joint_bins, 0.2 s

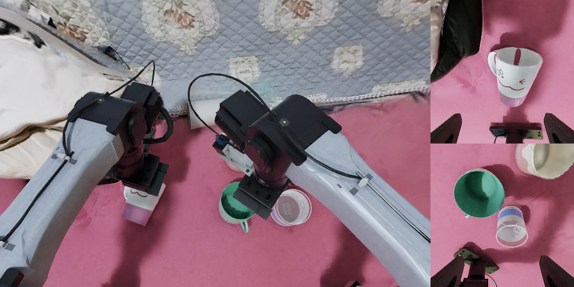R joints 36 97 94 -91 6 -14, 241 -99 216, 0 -12 -99, 76 -64 8, 84. L joints -19 101 85 -82 -10 -2, 283 180 172, -6 20 -98, -32 -93 -18, 92. Camera 109 12 744, 40 -3 -92, -6 -100 0

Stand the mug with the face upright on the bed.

111 116 129 129 127 127 254 119 142 127 129 126 123 255
